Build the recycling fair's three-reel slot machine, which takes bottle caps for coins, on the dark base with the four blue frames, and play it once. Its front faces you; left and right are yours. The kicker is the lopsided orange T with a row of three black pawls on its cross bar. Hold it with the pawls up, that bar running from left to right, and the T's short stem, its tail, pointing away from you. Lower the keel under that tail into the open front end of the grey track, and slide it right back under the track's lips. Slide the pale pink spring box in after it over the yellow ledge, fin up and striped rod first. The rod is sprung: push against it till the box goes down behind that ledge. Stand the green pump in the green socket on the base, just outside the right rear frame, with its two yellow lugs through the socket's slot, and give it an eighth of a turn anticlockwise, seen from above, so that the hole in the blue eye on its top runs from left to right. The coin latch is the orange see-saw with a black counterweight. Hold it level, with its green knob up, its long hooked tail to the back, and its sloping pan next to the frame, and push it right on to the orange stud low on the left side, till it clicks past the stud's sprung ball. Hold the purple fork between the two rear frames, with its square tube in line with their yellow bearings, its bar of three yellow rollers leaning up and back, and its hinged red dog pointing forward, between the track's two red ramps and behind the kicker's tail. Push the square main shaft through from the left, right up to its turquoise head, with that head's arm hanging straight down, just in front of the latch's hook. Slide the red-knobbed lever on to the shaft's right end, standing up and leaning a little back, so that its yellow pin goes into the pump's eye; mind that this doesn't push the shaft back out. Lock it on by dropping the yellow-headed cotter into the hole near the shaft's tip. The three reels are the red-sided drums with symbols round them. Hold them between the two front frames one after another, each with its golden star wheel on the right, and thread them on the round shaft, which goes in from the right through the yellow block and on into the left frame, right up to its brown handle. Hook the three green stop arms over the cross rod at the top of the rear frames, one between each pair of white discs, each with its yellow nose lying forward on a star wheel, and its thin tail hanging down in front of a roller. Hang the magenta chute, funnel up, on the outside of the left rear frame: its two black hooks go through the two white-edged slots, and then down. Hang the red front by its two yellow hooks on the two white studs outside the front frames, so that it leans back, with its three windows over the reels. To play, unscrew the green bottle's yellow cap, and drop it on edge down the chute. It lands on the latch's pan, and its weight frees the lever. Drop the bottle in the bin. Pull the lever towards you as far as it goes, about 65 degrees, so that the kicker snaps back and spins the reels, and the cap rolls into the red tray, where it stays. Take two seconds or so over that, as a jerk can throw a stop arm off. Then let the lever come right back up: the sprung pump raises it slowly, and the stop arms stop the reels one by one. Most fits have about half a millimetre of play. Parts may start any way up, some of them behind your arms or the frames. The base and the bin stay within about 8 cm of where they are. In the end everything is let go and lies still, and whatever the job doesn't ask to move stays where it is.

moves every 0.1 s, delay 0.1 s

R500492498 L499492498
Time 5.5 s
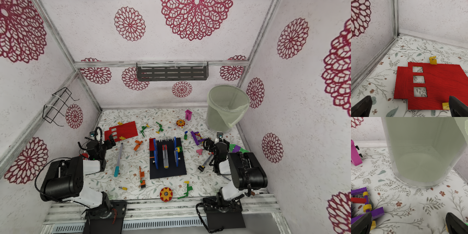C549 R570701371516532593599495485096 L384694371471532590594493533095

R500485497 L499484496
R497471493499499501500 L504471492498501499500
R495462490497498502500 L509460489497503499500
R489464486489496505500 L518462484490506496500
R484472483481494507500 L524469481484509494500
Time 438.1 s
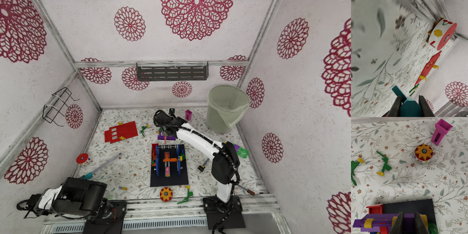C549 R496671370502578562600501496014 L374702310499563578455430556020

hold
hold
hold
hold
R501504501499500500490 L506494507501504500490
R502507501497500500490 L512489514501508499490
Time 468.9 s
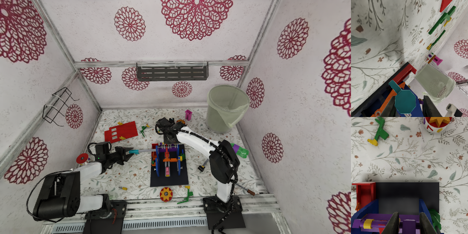C549 R496688362497590544600501506027 L434703351561553559495428569032

hold
hold
L501500500500500500468
L500500500500500500468
L500499500500500500482
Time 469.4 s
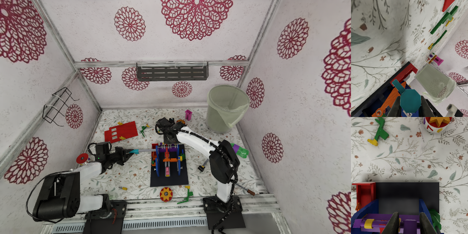C549 R496688362497590544600501506027 L434703351561553558495429570019

L500499500501500500482
L500499500501500500482
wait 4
L501499501
L503500501503501500490
L505500502505501500490
L506499503507502500490
L509500502507501500490
L510500502505501499490
L513500502504501498490
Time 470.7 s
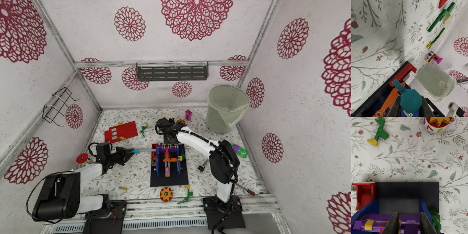C549 R496688362497590544600501506027 L435702351561551560497425567020

L514500502503500498490
L515500501502500497490
L518498499502501497490
L500500500500500500490
L500500500
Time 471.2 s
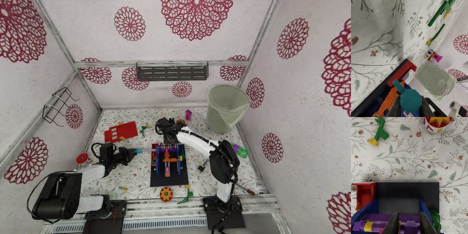C549 R496688362497590544600501506027 L440703351561550561496424565020

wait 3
L499500500500500497490
L500500500500500495490
L502500500500502496490
L504500500500505498490
L506500499500505501490
L508500499500505503490
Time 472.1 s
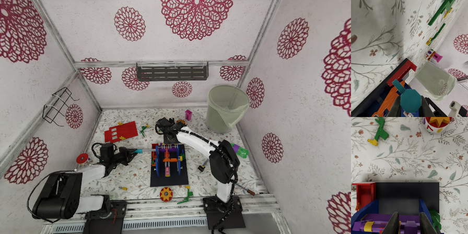C549 R496688362497590544600501506027 L440703351561550561496424565020

L509500499500502504490
L507500500501499505490
L507501501501497503490
L504502501500495501490
L502502501501496498490
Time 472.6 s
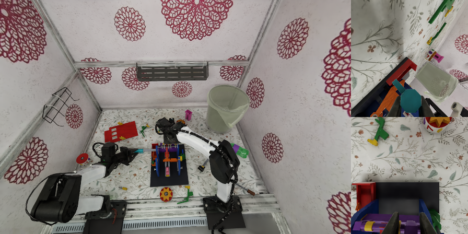C549 R496688362497590544600501506027 L442702351560552561497425566020

L499502502501496496490
L499502502501498497490
L502501502501502499490
L502501502
L503501502
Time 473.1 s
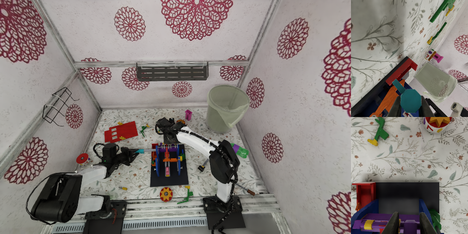C549 R496688362497590544600501506027 L442702351560551562496425566020

L505501502
L505501502
L500500500500500500490
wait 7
L501500501501501500490
L504500502
L508500502502502500490
L512500502
L514500502
L516499502
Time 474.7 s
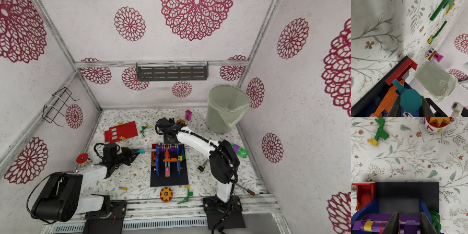C549 R496688362497590544600501506027 L444702351561550562496425566020

L517497500501500498490
L516497500
L516497500
L516498501501498498490
L500500500500500500490
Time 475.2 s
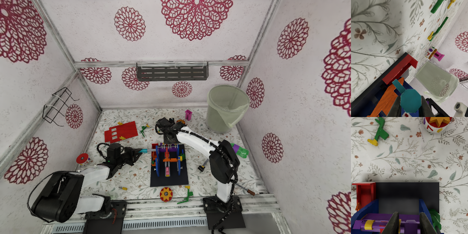C549 R496688362497590544600501506027 L448702351560551562496424565020

L500500500
L500500499
L502500498
L501500499
L499501500
L498501500
L498502501499502498490
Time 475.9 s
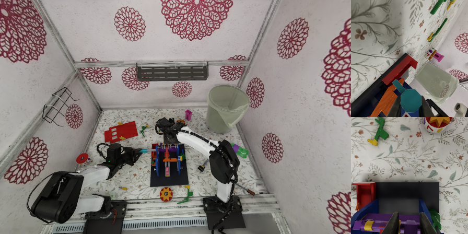C549 R496688362497590544600501506027 L447702351559551563496424565020

L498502502499502498490
L497503503499503498490
L498502503499503498490
L498502503
L498502503
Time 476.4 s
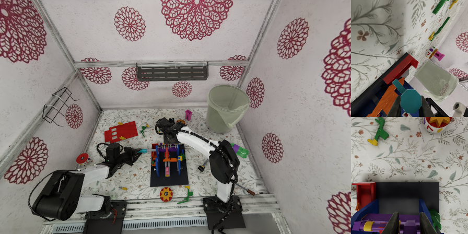C549 R496688362497590544600501506027 L447702351561550561495425566020

L498502503
L498502503
L498502503
L498502503
L498502503
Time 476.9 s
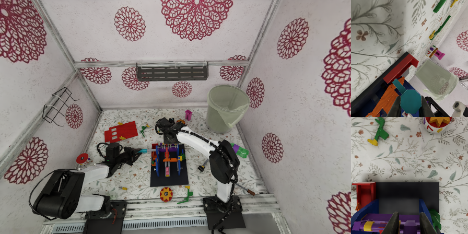C549 R496688362497590544600501506027 L447702351563550560496426567020

L498502503
L499502502501499501490
L502502502503499501490
L506502502503499501490
L511501501503501500490
L500500500500500500490
hold
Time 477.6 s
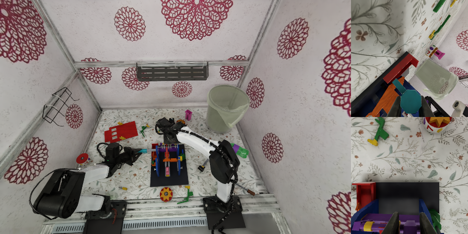C549 R496688362497590544600501506027 L447702351563549560495425566020

L500500499
L502500498
L502500498500501498490
L502499498500501495490
L503500498500503497490
L504500498500505498490
L506500498500505502490
L508500498500504504490
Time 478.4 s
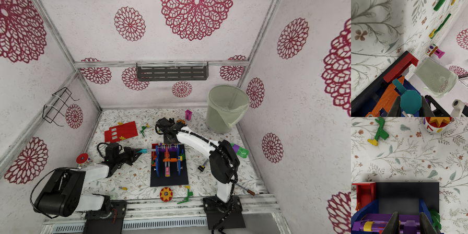C549 R496688362497590544600501506028 L447702351565548559495425566020

L508500498500501505490
L506501499501498506490
L505501499501496504490
L503502499500494502490
L501502500500495499490
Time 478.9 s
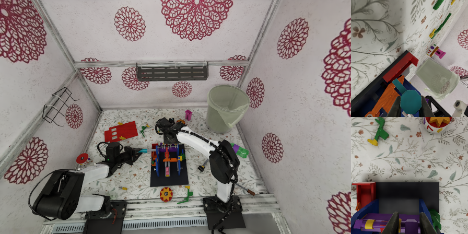C549 R496688362497590544600501506028 L448702351563550559497426567020

L499502500501495496490
L500502500501498498490
L500502500500500499490
L501502500
L502502499
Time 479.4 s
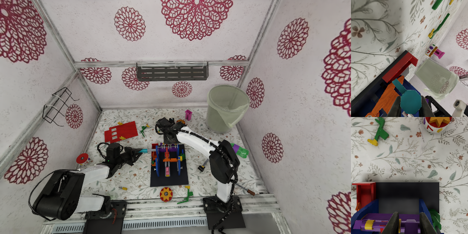C549 R496688362497590544600501506028 L448702351563549560496424565020

L503502499
L504502499
L500500500500500500490
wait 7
L502500500
L505500500501500500490
L508500500
L511499500501501499490
L515498499
L500500500500500500490
L500500500
hold
L503500499
L501501500
L499501501
L498502502499499500490
L498504502
L496505503
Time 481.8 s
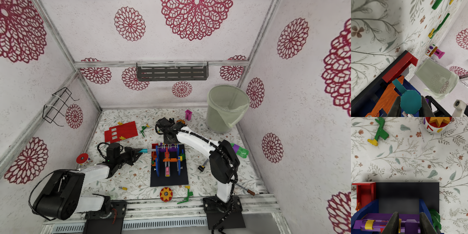C549 R496688362497590544600501506028 L448702351563549560496424565020

L495506504499498499490
L495506504
L500500500500500500490
L500500500500500500490
hold
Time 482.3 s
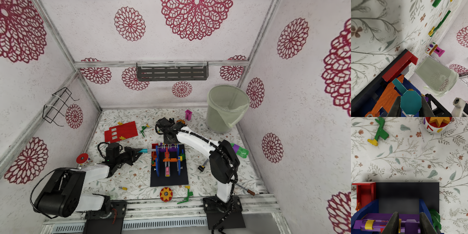C549 R496688362497590544600501506028 L448702351565548559496424565020

hold
L502500500
L505500500501500500490
L508500500
L511500499501501499490
L500500500500500500490
hold
L500500499
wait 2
L501500499500500501490
L500501500499499502490
L498501502499498503490
L496502503499496504490
L495502504499495505490
L495502504499495505490
L496502504499496505490
L496502503500496505490
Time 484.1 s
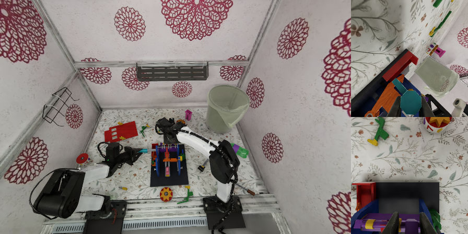C549 R496688362497590544600501506028 L448702351565549558496425566020

L496503503500496504490
L495502504500496504490
L495503503500496504490
L495503503500496504490
L495503503500496504490
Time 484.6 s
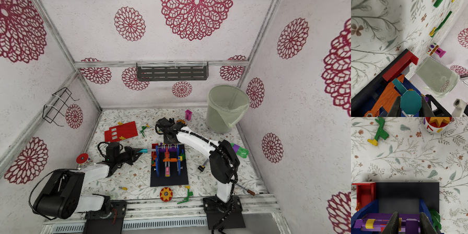C549 R496688362497590544600501506028 L448702351565549558497425567020

L495503504500496504490
L496503504501497503490
L497503504503497503490
L501503504503497503490
L504503504503497503490
L500500500500500500490
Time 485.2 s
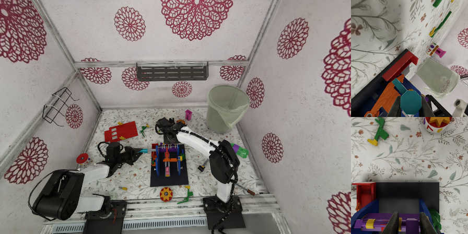C549 R496688362497590544600501506028 L448701351564550559497425566020

hold
L500500499
L499499499
L499499498
L499499498
L497499499
L496500500500499500490
L496501501
L496501502
L495502503500499501490
L494503504
L494504505
L493505506
L493504506
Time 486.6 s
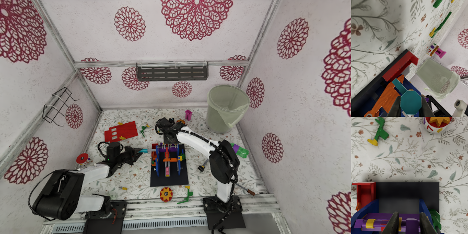C549 R496688362497590544600501506028 L448702351564550558497426567020

L493503505501498502490
L500500500500500500490
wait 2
L498501501
L499501501501499501490
L501501501503500501490
L504500501503499500490
L508500501504499500490
L510499500504500500490
L500500500500500500490
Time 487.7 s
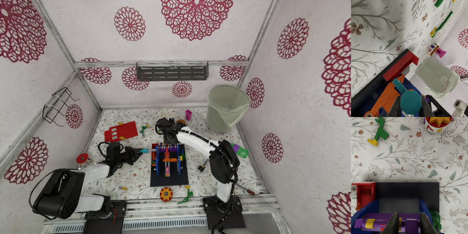C549 R496688362497590544600501506028 L449702351564550558496426567020

hold
L500500499
L499499499
hold
L499500499500499500490
L498500500
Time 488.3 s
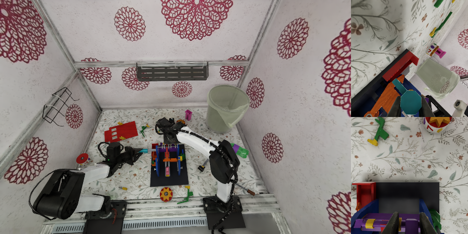C549 R496688362497590544600501506028 L449702351564550559496426567020

L497501501501497501490
L495502501501496501490
L494503502501495502490
L494504502501494502490
L494504502501494502490
L493504502501494502490
L493504502501495501490
L493504502501495501490
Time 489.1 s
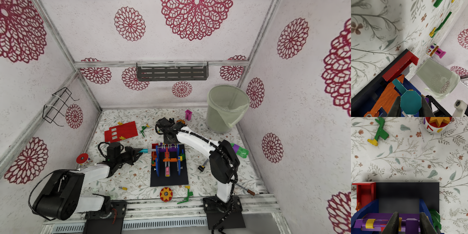C549 R496688362497590544600501506028 L449702351564550559497425567020

L493504502501495501490
L494504502501495501490
L494504502500495501490
L495504502499496501490
L495504502499496502490
L497504502499496502490
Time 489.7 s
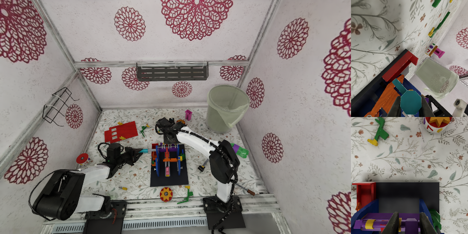C549 R496688362497590544600501506028 L449702351563549560496424565020

L499504502500496501490
L501503503500496501490
L505502502499497500490
L500500500500500500490
L500500500
hold
